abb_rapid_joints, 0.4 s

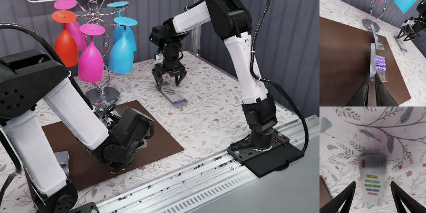R joints 10 121 90 -51 3 14, 429 -239 33, 15 -1 -99, -7 -100 0, 74. L joints -78 81 16 23 -49 -60, 181 66 61, 84 -32 -44, -13 -91 40, 10. Camera -498 322 621, 74 -42 -54, -49 -87 0
T_ROB_R: MoveAbsJ [9.7,121.4,90.4,-50.9,2.7,13.5], vmax, fine, tool0;
T_ROB_R: g_MoveTo 73.9;
T_ROB_L: MoveAbsJ [-77.9,81.2,15.9,22.6,-48.7,-60.5], vmax, fine, tool0;
T_ROB_L: g_MoveTo 9.5;

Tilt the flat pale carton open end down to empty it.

T_ROB_R: MoveAbsJ [9.8,122.6,88.9,-47.6,2.6,13.5], vmax, fine, tool0;
T_ROB_L: g_MoveTo 4.8;
